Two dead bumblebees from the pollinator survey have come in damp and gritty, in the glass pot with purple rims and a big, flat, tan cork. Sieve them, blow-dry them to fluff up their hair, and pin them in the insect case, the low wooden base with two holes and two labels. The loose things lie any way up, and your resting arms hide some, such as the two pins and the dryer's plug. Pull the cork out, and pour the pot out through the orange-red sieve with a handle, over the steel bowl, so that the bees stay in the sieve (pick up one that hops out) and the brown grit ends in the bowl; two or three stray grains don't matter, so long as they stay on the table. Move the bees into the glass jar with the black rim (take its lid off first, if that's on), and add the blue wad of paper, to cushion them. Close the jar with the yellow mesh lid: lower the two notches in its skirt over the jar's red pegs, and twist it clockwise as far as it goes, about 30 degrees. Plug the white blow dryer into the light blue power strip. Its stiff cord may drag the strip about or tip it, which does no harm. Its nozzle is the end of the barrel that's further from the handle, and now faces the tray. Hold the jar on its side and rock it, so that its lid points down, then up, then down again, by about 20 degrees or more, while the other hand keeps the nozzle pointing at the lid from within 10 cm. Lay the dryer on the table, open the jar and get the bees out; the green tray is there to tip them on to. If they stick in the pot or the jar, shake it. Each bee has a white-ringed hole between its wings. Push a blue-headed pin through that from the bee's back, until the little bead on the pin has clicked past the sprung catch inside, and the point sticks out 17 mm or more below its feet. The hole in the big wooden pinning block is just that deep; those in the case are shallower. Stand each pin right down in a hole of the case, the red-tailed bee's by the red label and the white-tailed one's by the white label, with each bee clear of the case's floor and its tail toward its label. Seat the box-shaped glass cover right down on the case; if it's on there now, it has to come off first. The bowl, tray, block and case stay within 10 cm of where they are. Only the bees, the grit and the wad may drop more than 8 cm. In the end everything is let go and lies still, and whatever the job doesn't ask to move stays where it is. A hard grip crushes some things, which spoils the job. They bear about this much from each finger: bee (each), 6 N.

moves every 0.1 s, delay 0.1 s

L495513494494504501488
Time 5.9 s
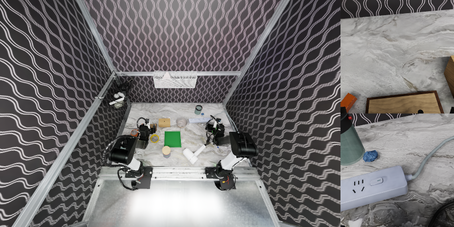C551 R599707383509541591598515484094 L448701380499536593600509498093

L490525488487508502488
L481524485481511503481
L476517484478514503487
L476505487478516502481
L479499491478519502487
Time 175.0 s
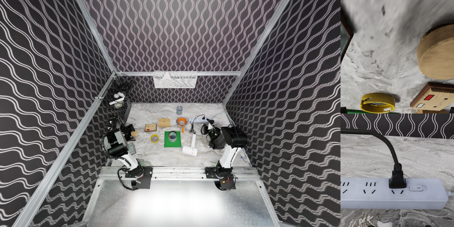C551 R587708385495525597600499505044 L423703350534594509479498598092

L529500484502518513500
L524500487501515511500
L526499491502516511500
L527499494502516512500
L521501494501513511500
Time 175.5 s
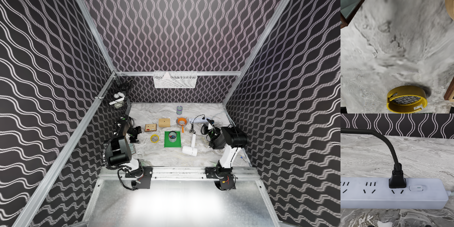C551 R587708385495525597600499505044 L435703345526597504501496600092

L525499498501513511500
L525499503502512512500
L521499503502510511500
L523498509503511511500
L519497514503510511500
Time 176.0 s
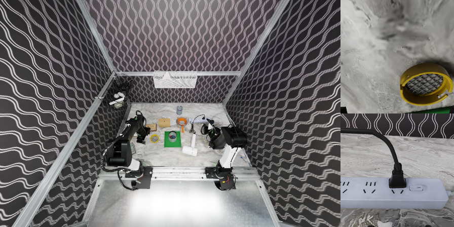C551 R587708385495525597600499505044 L448703343516599499525497597092

L520496517503510510500
L518497518503509509500
L512499515502506508500
L508499514502504508500
L506499513501503507500
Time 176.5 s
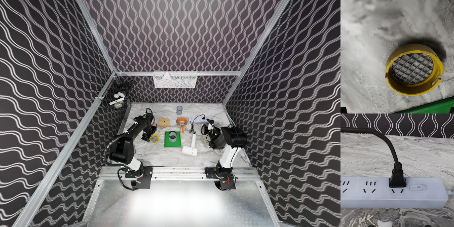C551 R587708384495525597600499505044 L458702348507600499539498592092

L505499511501503506500
L503499509501502505500
L503499508501502505500
L503499508501502505500
L504499508501503505500
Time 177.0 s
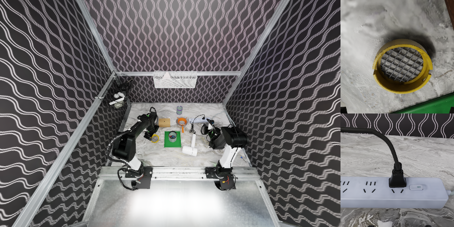C551 R587708384495525597600499505044 L461702350503600500544499590092

L501499507501502504500
L499499505500501504500
L497499504500500504500
L497499504501500503500
L497499503501500503500
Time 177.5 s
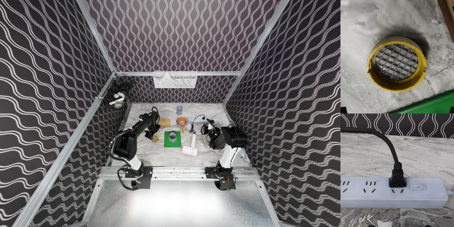C551 R587708384495525597600499505044 L463702351502600500546499589092

L497499503
L497499503
L498500502
hold
hold
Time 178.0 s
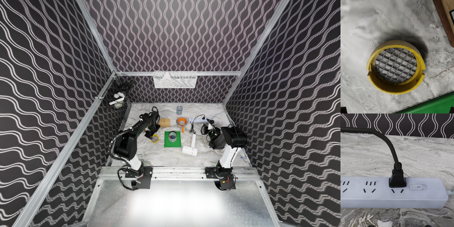C551 R587708384495525597600499505044 L462702352499600501546500589092

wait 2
L502506502
L502513505
L502518505
L500521504501499499500
L500522501
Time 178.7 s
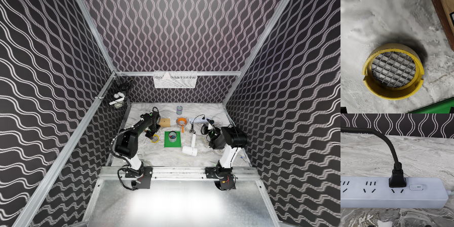C551 R587708384495525597600499505044 L462705353499600500546501589092

L499523499
L500524500
L500524499
L500522499
L500520500
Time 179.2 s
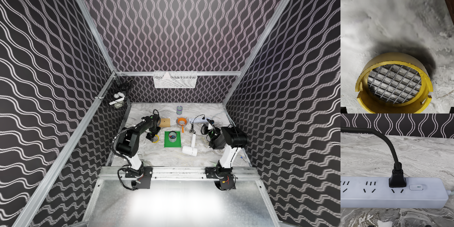C551 R587708384495525597600499505044 L462713353499600500546501589092

L500517500
L500512500
L500512499
L499512498
L499514496
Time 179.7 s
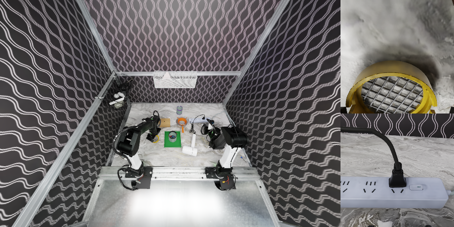C551 R587708384495525597600499505044 L462716353499600501546499589092

L499515495
L499516495
L498516494
L498516494
L498516494
L498516494
L498516494
L498516494
L498516494
L498516494
L498516494
L498516494
L498516494
L498516494
L498516494
L497506491
L496497487
L496488487
L496479488
L497471491
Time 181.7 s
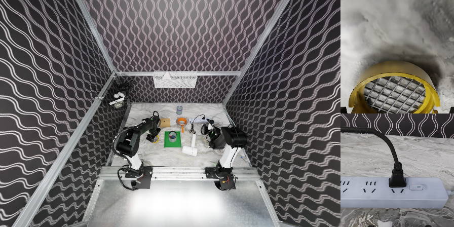C551 R587708384495525597600499505045 L462716352499600500546500589092

L499465496
L501463501
L501464503
L500475500
L499485496
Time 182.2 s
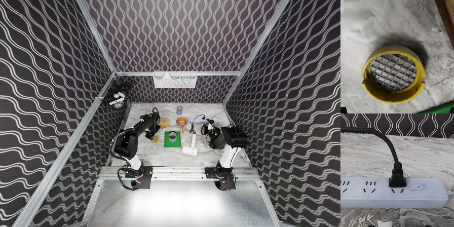C551 R587708384495525597600499505045 L462704354499600502546499589092

L498494493
L499495494
L499495497
L499495498
L500495498
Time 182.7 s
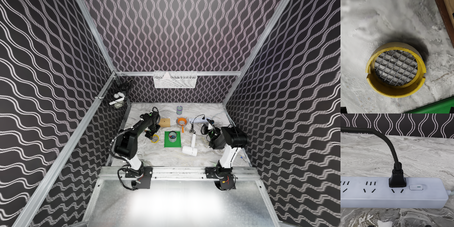C551 R587708384495525597600499505045 L462703352499600500546501589092

L500496499
L500498499
hold
hold
hold
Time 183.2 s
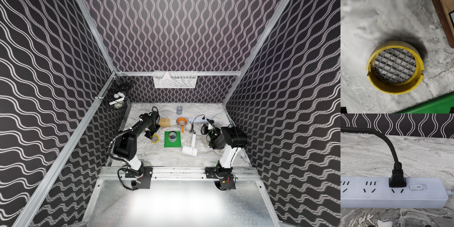C551 R587708384495525597600499505045 L462702352499600501546499589092

hold
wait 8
L500501500500500499500
hold
hold
hold
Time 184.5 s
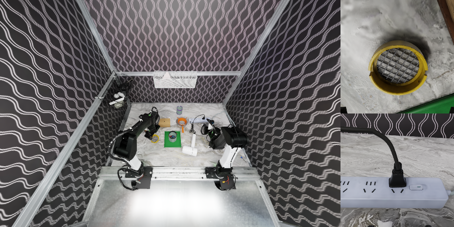C551 R587708384495525597600499505045 L462702351500600500546500589092

L501500502
L501500502
hold
hold
hold
hold
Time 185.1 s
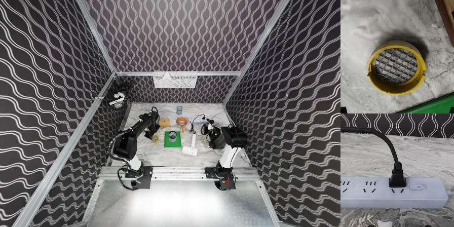C551 R587708384495525597600499505045 L462702352500600501546499589092

L501506502
L501512504
L501518504
L501522502
L500525502
L500526501
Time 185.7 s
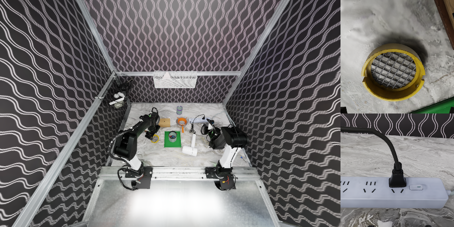C551 R587708384495525597600499505045 L462707352501600502546498589092

L501525502
L500525502
L501524502
L501522501
L501519501
